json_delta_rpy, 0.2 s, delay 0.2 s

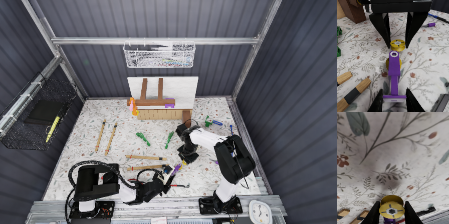R 217 -157 35, -15 8 -99, -75 -66 6, 32. L 151 -75 31, 63 -65 -43, -72 -69 -1, 29. Camera -131 -53 891, 64 -2 -77, -2 -100 0

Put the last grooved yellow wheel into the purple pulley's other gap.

{"right": {"position": {"x": 0.2, "y": -0.5, "z": -0.4}, "rotation": {"roll": -0.2, "pitch": -0.2, "yaw": 0.0}, "grip": 0.00}, "left": {"grip": 0.30}}
